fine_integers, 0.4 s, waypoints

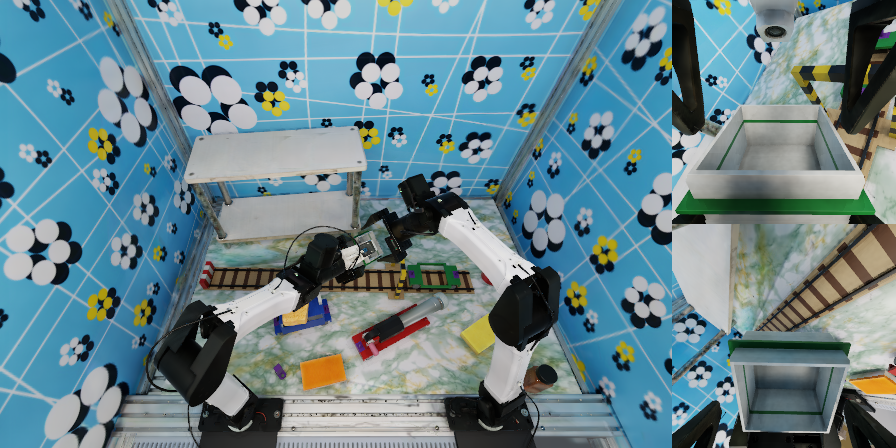R 373 -34 217, 12 66 -75, -74 -45 -51, 94. L 364 11 185, 66 -61 -44, -75 -44 -50, 75. Camera -115 62 894, 64 1 -77, 0 -100 -1
37294,-3416,21682,-21945,10350,2448,9408,36394,1073,18457,20384,-16166,16087,7451

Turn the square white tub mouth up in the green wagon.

37272,-3324,20815,-21909,10647,2453,9366,36397,1071,18465,20409,-16143,16078,6370
